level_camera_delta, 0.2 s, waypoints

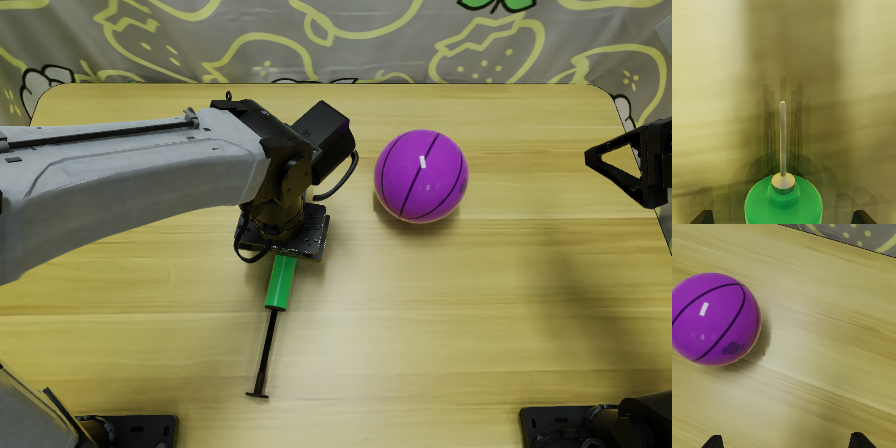R 274 299 207, -25 79 56, 93 4 37, 61. L -55 531 191, 0 100 -1, 99 0 -17, 65. Camera 551, 2 92 39, 100 -3 0

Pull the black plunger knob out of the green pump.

R500500500500500500499 L500502500500500500497
